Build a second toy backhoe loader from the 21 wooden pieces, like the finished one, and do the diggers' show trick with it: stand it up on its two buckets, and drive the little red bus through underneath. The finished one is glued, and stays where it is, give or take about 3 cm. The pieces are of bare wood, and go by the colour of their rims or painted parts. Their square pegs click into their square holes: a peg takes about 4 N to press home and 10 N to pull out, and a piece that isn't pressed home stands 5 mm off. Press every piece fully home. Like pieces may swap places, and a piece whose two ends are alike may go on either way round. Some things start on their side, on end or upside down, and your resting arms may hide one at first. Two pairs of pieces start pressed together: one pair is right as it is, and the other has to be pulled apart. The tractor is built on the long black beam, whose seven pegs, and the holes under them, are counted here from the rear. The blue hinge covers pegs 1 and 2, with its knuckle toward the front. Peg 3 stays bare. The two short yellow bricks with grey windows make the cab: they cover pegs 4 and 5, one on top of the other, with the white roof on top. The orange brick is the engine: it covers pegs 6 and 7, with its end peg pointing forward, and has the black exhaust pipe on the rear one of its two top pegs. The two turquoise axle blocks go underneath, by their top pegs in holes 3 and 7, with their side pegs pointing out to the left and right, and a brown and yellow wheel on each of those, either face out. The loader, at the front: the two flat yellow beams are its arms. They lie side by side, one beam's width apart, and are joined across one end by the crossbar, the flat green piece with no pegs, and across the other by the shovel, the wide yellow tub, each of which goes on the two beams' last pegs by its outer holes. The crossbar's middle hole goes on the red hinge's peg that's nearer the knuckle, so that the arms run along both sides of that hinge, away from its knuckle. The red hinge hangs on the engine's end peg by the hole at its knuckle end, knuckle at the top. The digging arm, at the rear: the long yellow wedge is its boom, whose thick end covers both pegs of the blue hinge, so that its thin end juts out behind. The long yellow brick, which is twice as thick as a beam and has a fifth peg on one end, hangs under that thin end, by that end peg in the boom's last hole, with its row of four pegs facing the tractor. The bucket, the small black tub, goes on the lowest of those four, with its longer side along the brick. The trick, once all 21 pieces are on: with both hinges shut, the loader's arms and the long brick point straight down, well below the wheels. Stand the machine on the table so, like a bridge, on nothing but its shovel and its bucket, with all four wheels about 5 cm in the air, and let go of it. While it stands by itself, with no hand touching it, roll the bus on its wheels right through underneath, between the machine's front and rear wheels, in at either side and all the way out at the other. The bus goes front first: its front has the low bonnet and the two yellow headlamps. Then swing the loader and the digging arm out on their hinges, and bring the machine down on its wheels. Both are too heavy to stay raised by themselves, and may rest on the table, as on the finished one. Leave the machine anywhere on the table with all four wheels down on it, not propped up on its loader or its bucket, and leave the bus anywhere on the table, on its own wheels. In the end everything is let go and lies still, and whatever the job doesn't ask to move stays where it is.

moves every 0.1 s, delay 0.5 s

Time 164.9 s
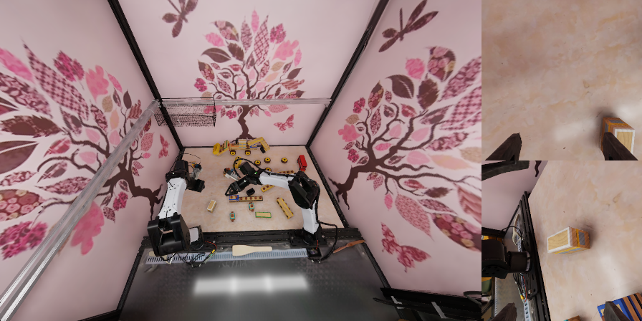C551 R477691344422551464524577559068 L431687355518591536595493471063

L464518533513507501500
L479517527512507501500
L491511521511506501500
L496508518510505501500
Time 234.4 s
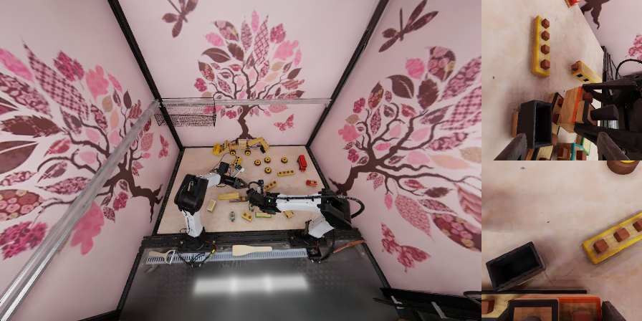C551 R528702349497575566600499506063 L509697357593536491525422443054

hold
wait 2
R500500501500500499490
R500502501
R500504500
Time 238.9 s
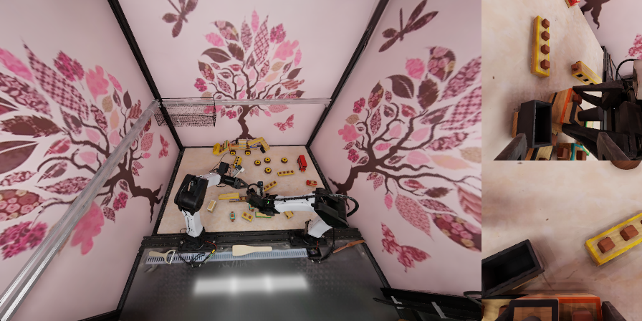C551 R528707350497574568600499505063 L509697357593536491525422443054

R502499499 L443480475509480530500
R501494494 L433496469507478534500
R501488489499499500500 L428508465506477536500
R501480483 L424521462504476536500
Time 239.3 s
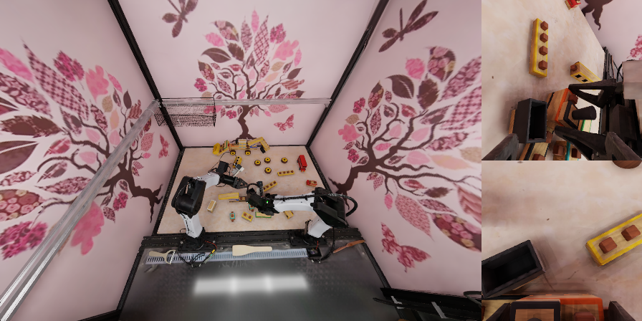C551 R527707350498574567600499505074 L506690355591540497531426440068

R501471479 L422527461503476536500
R498463478 L421533462503477535500
R497458479502500503500 L422536462504477535500
R499463483503501503500 L426542464503479533500
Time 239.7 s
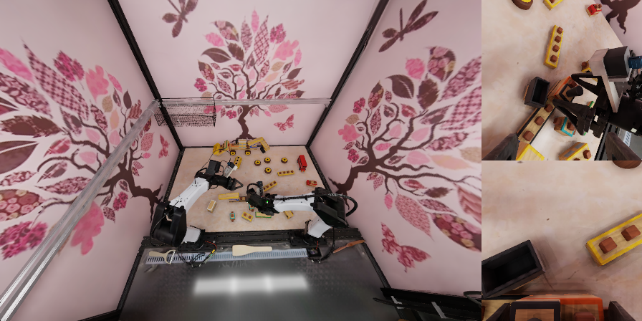C551 R528707350498574567600498505074 L492678346578559520557445439068

R502469487503501502500 L429543466503480532500
R504477493504502501500 L443543479501484525500
R503480498505502502500 L455541489501487520500
R499481501505501503500 L469535499499491514500
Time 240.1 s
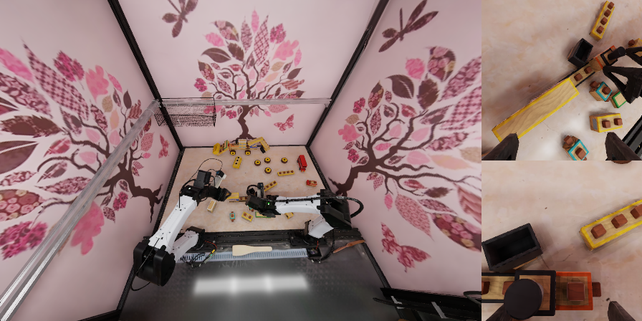C551 R528701343498576565600496507074 L473682334553575539581469450068

R498481502505501504500 L479526504501495510500
R497481502505501504500 L486512508503497507500
R496481502506501504500 L489506508504497506500
R496480502506501504500 L490504507503497505500
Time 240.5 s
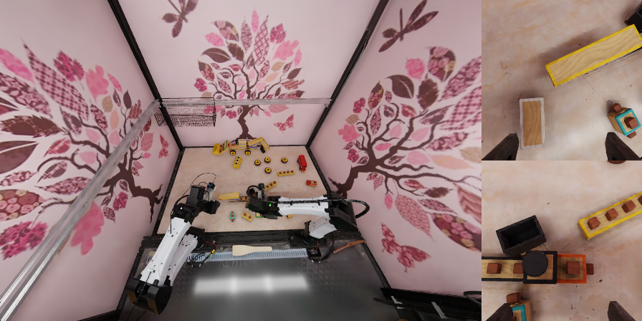C551 R529698340500577563600495507074 L458693324529583548592489463068

R496481503506500504500 L491504505502497505500
R495481503506500504500 L491505504502497505500
R495481503506500504500 L491505503501497505500
R495481503506500504500 L490505503501497504500
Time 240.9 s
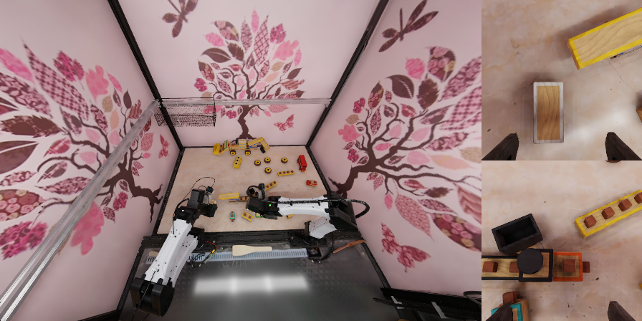C551 R530698339501578563600494506074 L455699324525585547593493465068

R495481503505500504500 L491505503501497504500
R495481503505500504500 L492505502501498504500
R495481502505500504500 L492505502501498504500
R496482502505500504500 L492505502501498504500
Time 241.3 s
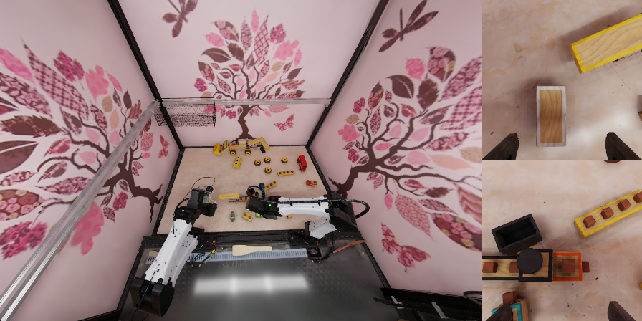C551 R530698339501577563600494506074 L455698325524584548593494465068

R496482502505500504500 L492505502501498504500
R496482502505500504500 L492505502501497504500
R496482502505500504500 L492505502501497504500
R496482502505500504500 L492505502501497504500
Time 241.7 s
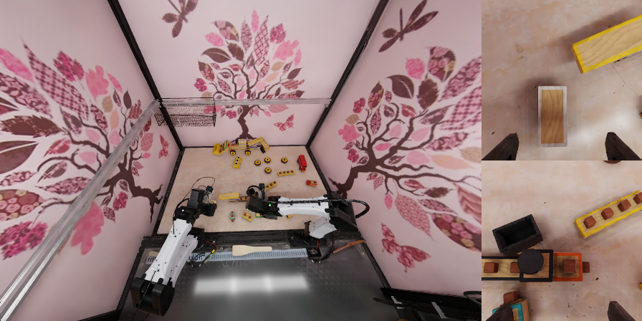C551 R529698339501577563600494506074 L455698325524584548593494465068

R496482502505500504500 L492505502501497504500
R496482502505500504500 L492505502501497504500
R496484502505500504500 L493504502501497503500
R497489502504500503500 L493502502501497503500
R499495502 L494502502501498502500
L494502502501498502500
L495502502501498502500
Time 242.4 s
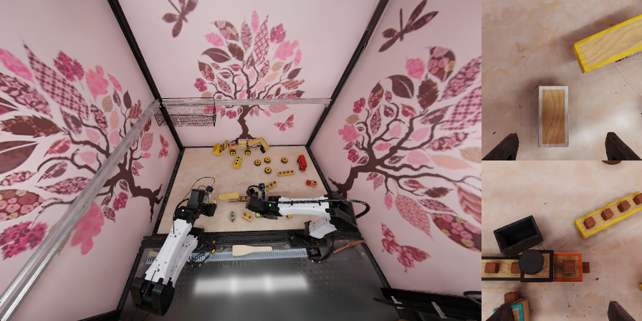C551 R529697339500577564600495506074 L454699325523585548594495465068

L495502501
L496502501
L496502501
L496502501
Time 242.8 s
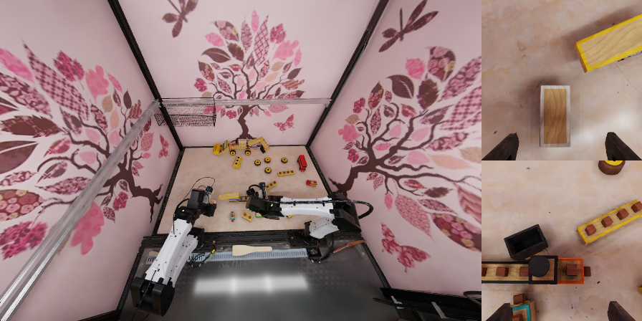C551 R529694340498575566600497506074 L454699325522585548594495466068

L495502502501498502500
L495502502501498502500
L495502501
L496501501
L496501501
L496501501
L496501501
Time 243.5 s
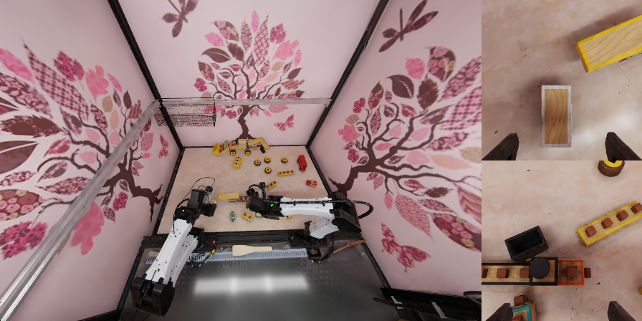C551 R528693340498574567600498506074 L454699325522585548594495466068

L498505505
L500509509501500502500
L503516516
L505520521
L507520523
L508517523503500500500
L507511521505500499500
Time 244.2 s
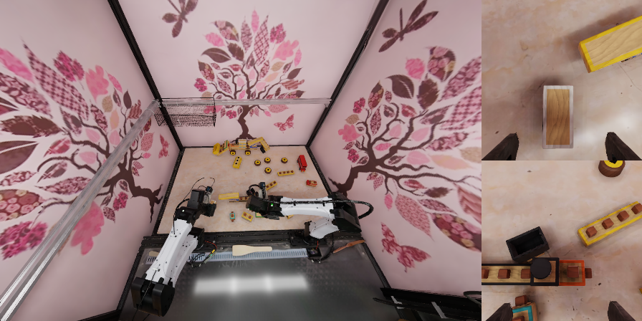C551 R528693340497574567600498506074 L453701326521585549594496466068

L505507517505500499500
L504504513505500499500
L504502510503500499500
L503501507
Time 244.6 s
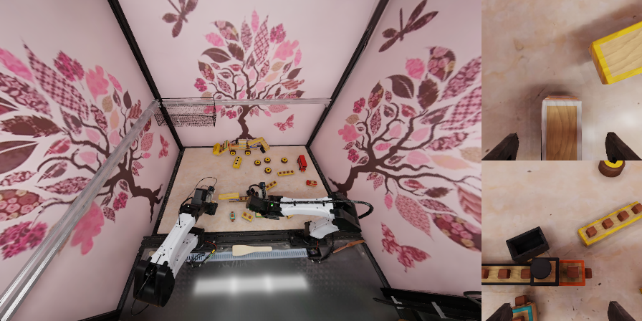C551 R528693340497574567600498506074 L454709330519587546594497466068

L502501504
L502500502
L502499501
hold
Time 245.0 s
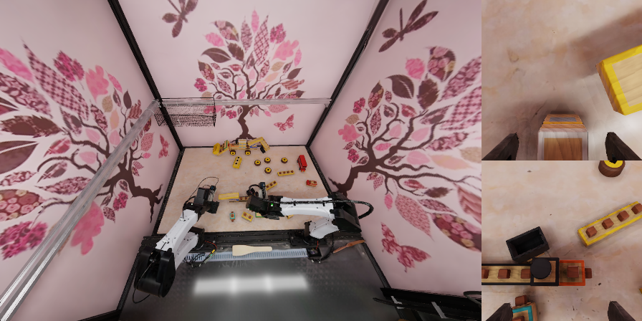C551 R528693340497574567600498506074 L455712333520586548594497466068

hold
hold
hold
L501500500500499500460
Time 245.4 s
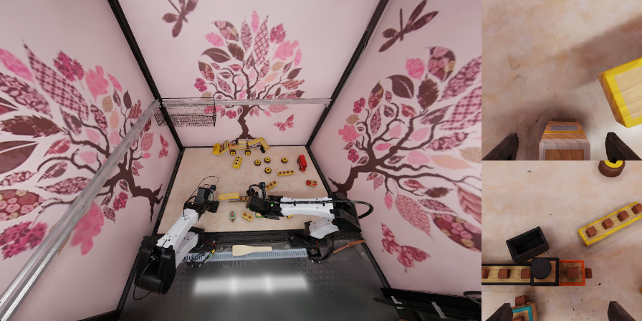C551 R528693340497574567600498506074 L455712334520585548594498466068

L501500500500499500460
L500500501501499500460
L500500501501499500470
L500500501500500500470
L500500501500500500470
hold
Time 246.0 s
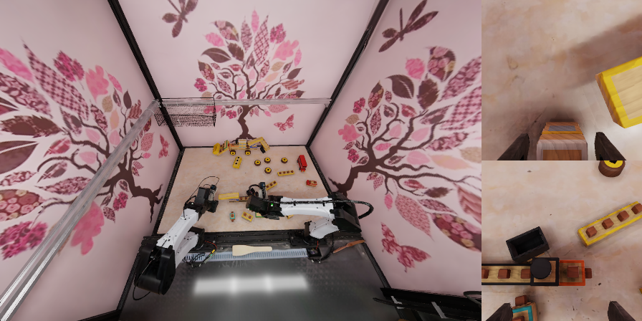C551 R528693340497574567600498506074 L455712334520586548594497466041

hold
hold
hold
R504501499495498497500 L500490501
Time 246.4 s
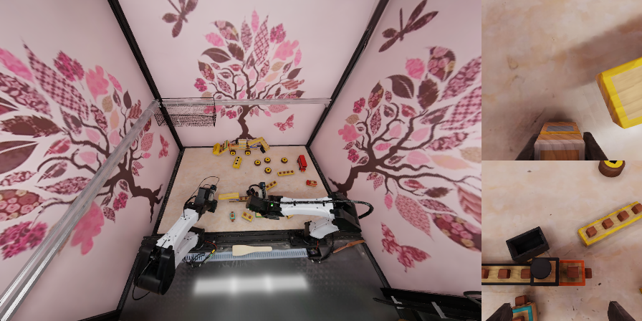C551 R528693340498574567600498506074 L456712334520586548594498466031

R508500499491496495500 L500480500
R513499497481490492500 L500466500
R516497495473485490500 L500454500
R517495487463477491500 L499451493500505500490
R517496476455469493500 L497454483497510502490
R515498466451463501500 L504462469494523504490
R511498458450459509500 L510467459493535505490
R503496453453458522500 L523473454492545505490
R495492453457458533500 L532477453492550505490
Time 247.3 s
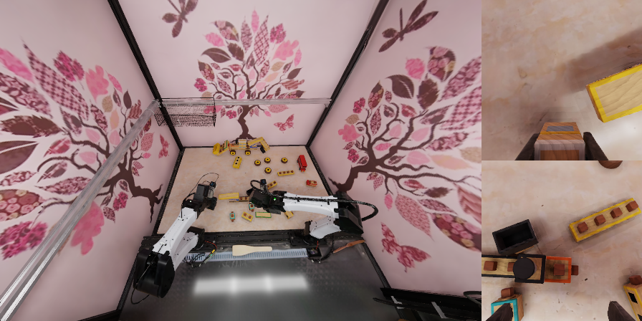C551 R533692342499585552599492515074 L456700336520584551594498466031

R486486460466461546500 L541481457493552503490
R482483466473465555500 L546485460494553502490
R480483474483472559500 L549491464495551501490
R479480485491479562500 L552492468496549499490
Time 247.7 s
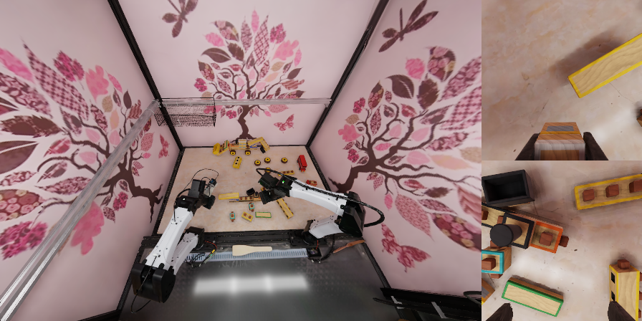C551 R539693338491598515592502539074 L457689331526585545586501448031

R480487493497485553500 L555493473498546497490
R483494500500490544500 L557494477498543496490
R485500501500493531500 L561497482499541494490
R489503502499496522500 L564498486500540492490
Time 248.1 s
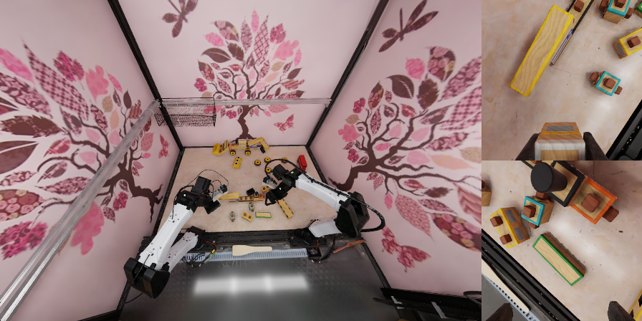C551 R539692330459588477569546555074 L469683322540589523550501413031

R491498501499498516500 L565500491500537491490
R493495500497499513500 L564502493500535490490
R494493498496500511500 L554503496500528491490
R495493498494500509500 L544503496500523491490
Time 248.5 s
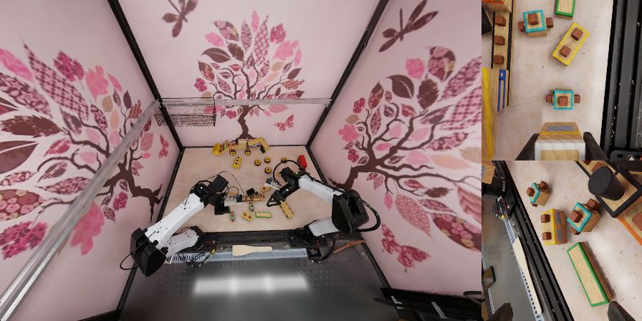C551 R537692328430563466536572560074 L488685314542591495499495400031

R495494497494501509500 L530502495499516492490
R496494497493501508500 L521502494498512493490
R496494497493501508500 L514501493498508494490
R496494496493501508500 L511500492498506495490
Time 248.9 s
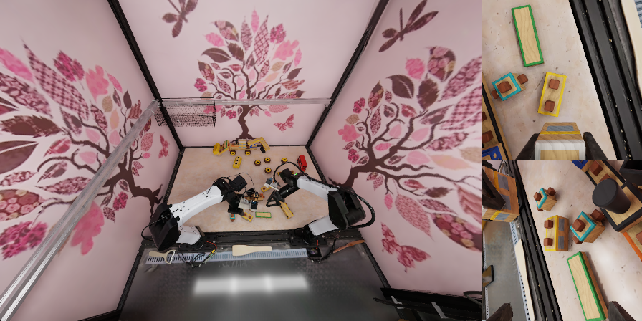C551 R536693329427559467529572563074 L504689314541589481468494405031

R496494496493501508500 L508500492497505497490
R496494496493501508500 L504502491496504498490
R496494496493501508500 L502504490495503499490
R496494496493501508500 L501504490496503499490
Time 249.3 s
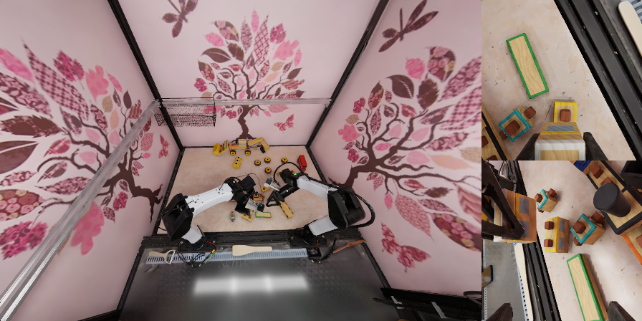C551 R536693329426559467529571564074 L513693315541588476454497411031

R496494496494501507500 L500505488495503499490
R496494496495500506500 L500506488495503499490
R497494497497500505500 L499504489495503500490
R498495498497500504500 L500502489495503500490
